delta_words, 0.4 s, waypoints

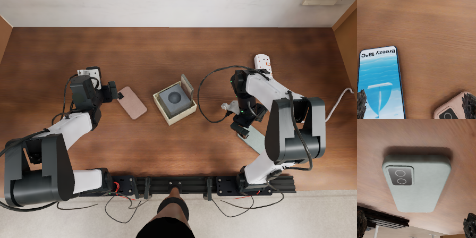R 288 740 231, 35 87 -33, 69 0 73, 90. L -300 711 395, -12 60 79, 99 1 14, 90. Camera 806, 1 94 34, 100 -1 0

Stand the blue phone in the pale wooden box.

R right 0 cw 1 open 1 L left 34 down 18 near 14 tipnear 1 ccw 8 tipleft 1 open 1
